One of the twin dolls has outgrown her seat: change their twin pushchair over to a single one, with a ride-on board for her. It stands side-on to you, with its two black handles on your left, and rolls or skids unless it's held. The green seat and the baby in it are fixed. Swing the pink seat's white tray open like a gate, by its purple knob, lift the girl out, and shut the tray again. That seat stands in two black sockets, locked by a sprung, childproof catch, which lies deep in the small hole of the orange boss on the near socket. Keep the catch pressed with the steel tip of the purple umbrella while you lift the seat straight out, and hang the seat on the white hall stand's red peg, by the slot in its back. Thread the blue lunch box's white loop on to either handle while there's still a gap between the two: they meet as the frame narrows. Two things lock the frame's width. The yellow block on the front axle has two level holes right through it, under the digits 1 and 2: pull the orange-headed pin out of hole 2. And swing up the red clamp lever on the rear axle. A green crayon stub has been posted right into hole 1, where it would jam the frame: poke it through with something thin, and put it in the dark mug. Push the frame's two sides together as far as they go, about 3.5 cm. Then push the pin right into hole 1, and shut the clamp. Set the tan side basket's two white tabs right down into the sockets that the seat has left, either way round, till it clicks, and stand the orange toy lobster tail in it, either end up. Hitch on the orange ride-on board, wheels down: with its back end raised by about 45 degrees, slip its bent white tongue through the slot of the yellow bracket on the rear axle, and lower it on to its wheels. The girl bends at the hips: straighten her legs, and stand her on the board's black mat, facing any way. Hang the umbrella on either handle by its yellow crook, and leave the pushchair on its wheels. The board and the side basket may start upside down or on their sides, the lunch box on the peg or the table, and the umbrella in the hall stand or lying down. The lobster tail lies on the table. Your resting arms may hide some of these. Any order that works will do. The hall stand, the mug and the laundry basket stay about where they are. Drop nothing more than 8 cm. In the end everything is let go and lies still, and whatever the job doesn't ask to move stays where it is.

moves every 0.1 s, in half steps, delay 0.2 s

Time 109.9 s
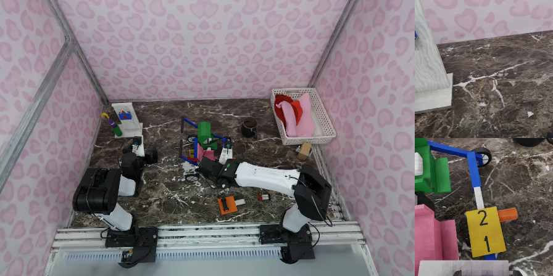C557 R514719362516569571598496481037 L420725390500525597600507498095

R500500500499500498495
R500500500500500500495
R500498500500500500495
R500498500500500500495
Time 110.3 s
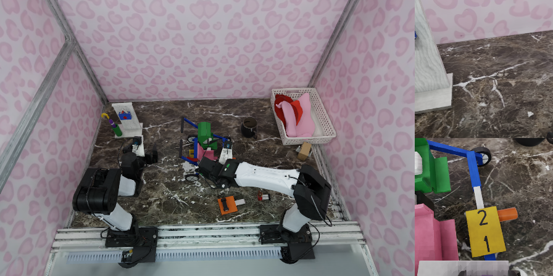C557 R514720362516569571598496481030 L420725390500525597600507498095

R500498500500500500495
R500498500500500500495
R500498500500500500495
R500498500500500500495
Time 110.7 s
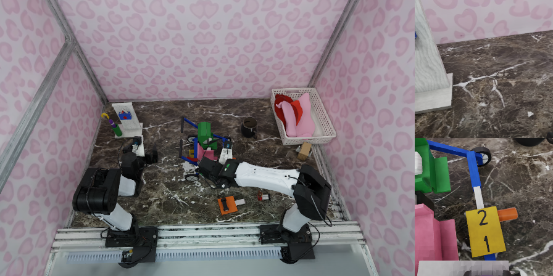C557 R514720362516569571598496481022 L420725390500525597600507498095

R500498500500500500495
R500498500500500500495
R500498500500500500495
R500498500500500500495
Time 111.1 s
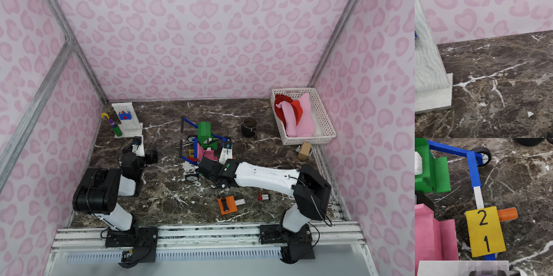C557 R514720362516569571598496481015 L420725390500525597600507498095

R500498500500500500495
R500498500500500500495
R500498500500500500495
R501498507500484500508
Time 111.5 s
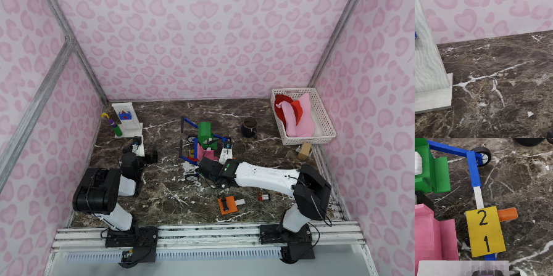C557 R514720362516569571598496481012 L420725390500525597600507498095

R498498514500468500500
R498500520500454500500
R494498521500446500500
R488498523500442500500
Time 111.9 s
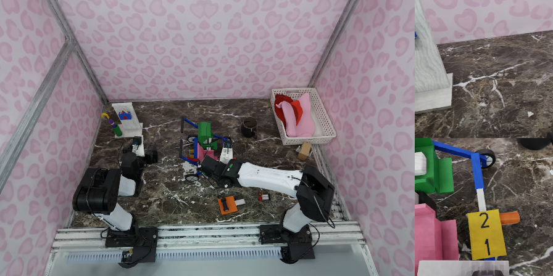C557 R514720363511569572599496488012 L420725390500525597600507498095

R479498522500438500500
R475498523500436500500
R471500521500434500500
R469500519501434502500
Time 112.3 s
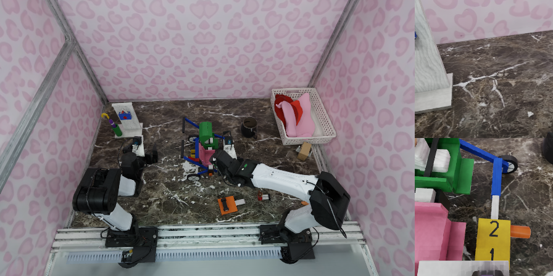C557 R515719367494569572599496512012 L420725390500525597600507498095

R467500516503434503500
R466502515501434504500
R464502513501434504500
R462502510501432504500
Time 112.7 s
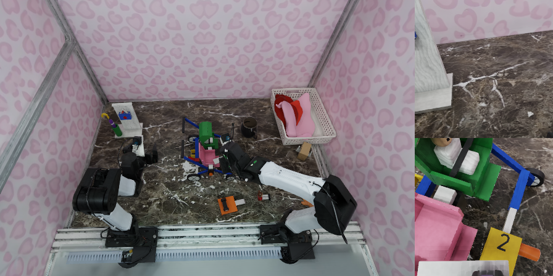C557 R512719370473571566590495542012 L420725390500525597600507498095

R459500510504432505500
R458500508504432505500
R457500507501432504500
R457500504501434504500
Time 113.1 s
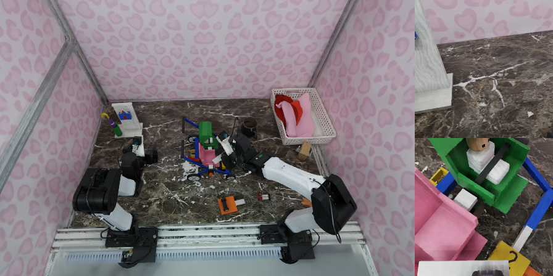C557 R510719372458571557577496563012 L420725390500525597600507498095

R458500503501434504500
R462500500501436504500
R465500498501436504500
R465500495501436504500
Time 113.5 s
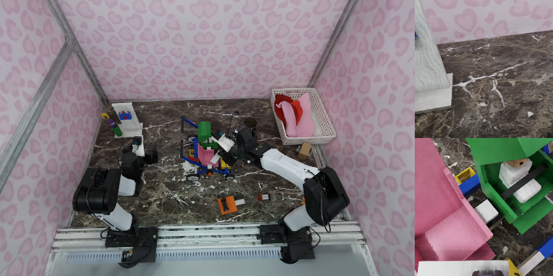C557 R505720374443571541556496583012 L420725390500525597600507498095

R467500494499436506500
R467500491499438506500
R468500489501438507500
R472500487501442507500
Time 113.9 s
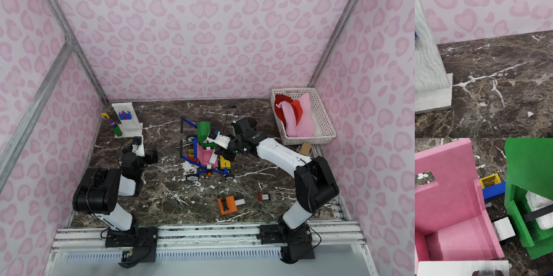C557 R500720374433571520526497596012 L420725390500525597600507498095

R473502486501446507500
R479500486499460506500
R480500488498472507500
R478500489498482507500
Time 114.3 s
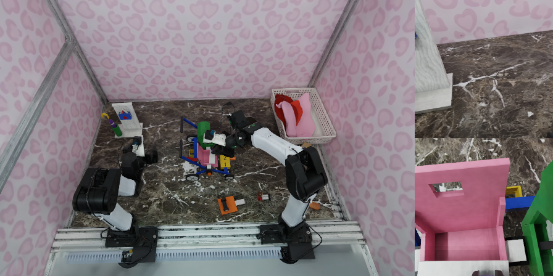C557 R498720373430572506505497600012 L420725390500525597600507498095

R478500489499486508500
R478500489499488508500
R478500492499490508500
R479500494499492508500
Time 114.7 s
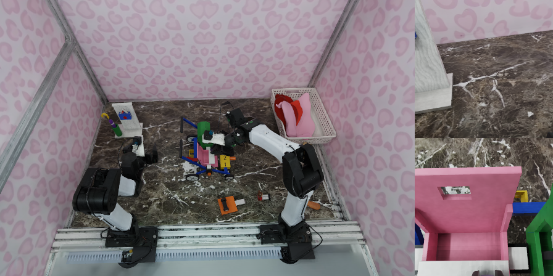C557 R497720373431572502499497600012 L420725390500525597600507498095

R479500494499492508500
R479502494499492508500
R479502494499492508500
R479500494499492508500
R479502494498492507500
R479500494499492508500
R479500494499492508500
R479502494499492508500
R479500494499492508500
R479500494499492508500
R479502494499492508500
R479502494499492508500
R479502494499492508500
R481502492499492508500
R479502494499492508500
R481500492498492507500
R482500494498492507500
R484500493498494507500
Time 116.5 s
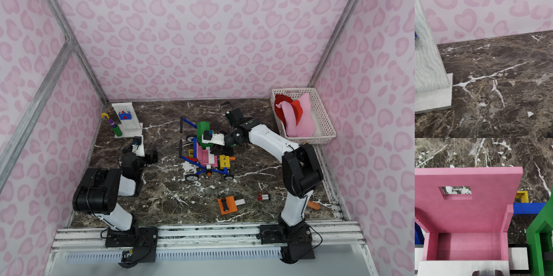C557 R497720373430571501498497600012 L420725390500525597600507498095

R487500493498494507500
R487500493499494506500
R487500493498494507500
R487500493498494507500
R487500493498494507500
R487500493498494507500
R487500493498494507516
R487500493499494506516
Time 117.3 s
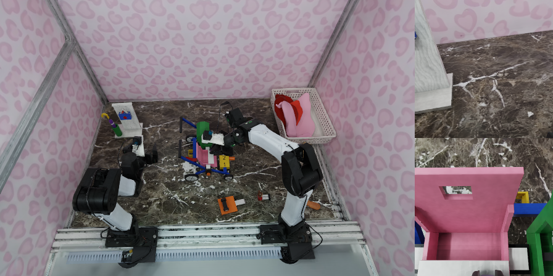C557 R496720373430571501497497600012 L420725390500525597600507498095

R491498492498496504510
R494500489
R495500491
R497500493
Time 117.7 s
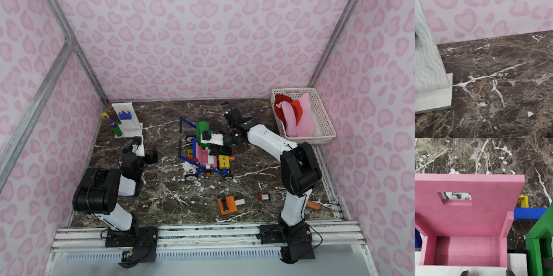C557 R495720373429570500496496600028 L420725390500525597600507498095

R511484491
R525470493
R533462494
R537452495
R532448495
